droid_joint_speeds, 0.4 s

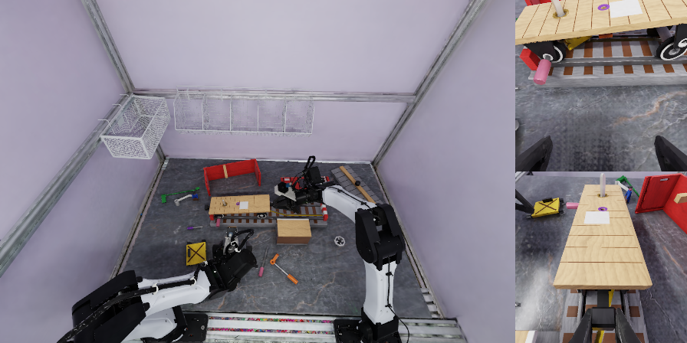R joints 18 123 89 -28 -56 -59, 412 -20 102, -1 87 -49, 100 2 1, 20. L joints -56 76 24 1 -44 -39, 254 137 72, 83 1 -56, 1 -100 -1, 89. Camera -51 50 859, 64 1 -77, 3 -100 1

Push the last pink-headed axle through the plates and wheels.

[-0.02, 0.03, -0.07, 0.09, -0.06, 0.03, 1.00, 0.00, 0.00, 0.00, 0.00, 0.00, 0.00, 0.02]
